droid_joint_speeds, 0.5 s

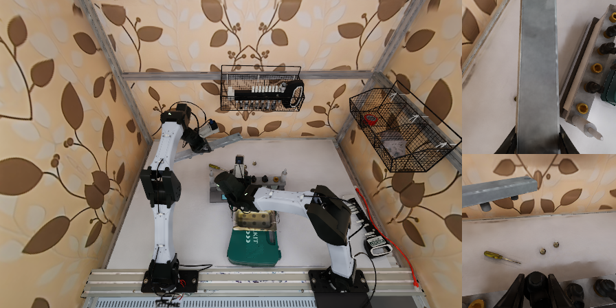R joints 59 116 83 -4 60 34, 384 43 184, 94 -11 -31, -12 -99 0, 26. L joints -4 132 144 -85 30 56, 482 186 223, 22 -52 -82, -91 -42 3, 38. Camera -144 71 879, 67 1 -75, 0 -100 -1

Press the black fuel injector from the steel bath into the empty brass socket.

[0.00, 0.06, -0.08, 0.06, 0.00, 0.02, 1.00, 0.00, 0.00, 0.00, 0.00, 0.00, 0.00, 1.00]
